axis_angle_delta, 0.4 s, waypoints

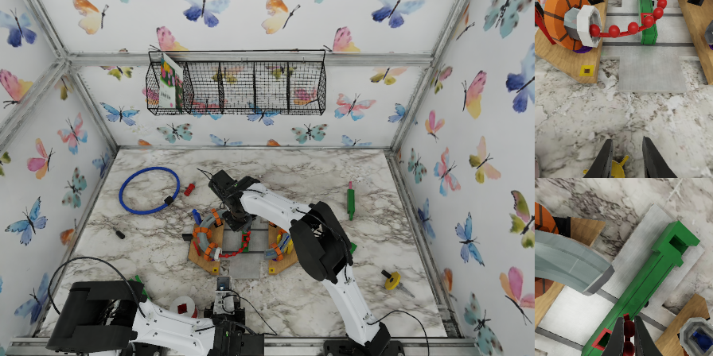R 366 18 64, 28 2 -96, 58 -80 15, 12. L 128 45 39, 78 0 -62, 0 -100 1, 29. Camera -122 -60 883, 63 0 -78, 0 -100 0

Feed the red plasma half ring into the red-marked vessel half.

right position: 0.0 0.1 0.4; rotation: 0.16 -0.34 -0.93 3.2; gripper: 0.0
left position: 0.0 0.1 0.0; rotation: 0.19 -0.17 -0.97 0.3; gripper: 2.9
